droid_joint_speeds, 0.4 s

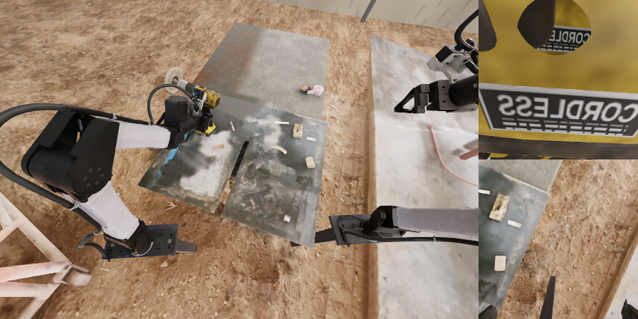R joints -13 76 98 -84 -5 -12, 272 -420 327, 47 0 -88, 2 -100 1, 92. L joints -21 106 53 26 7 4, 463 184 121, 79 -42 -46, -48 -88 -2, 44. Camera -48 83 648, 49 -5 -87, -5 -100 2

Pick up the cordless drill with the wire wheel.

[0.00, 0.00, 0.00, 0.00, 0.00, 0.00, 0.00, -0.02, -0.22, 0.10, -0.19, 0.04, 0.15, 1.00]
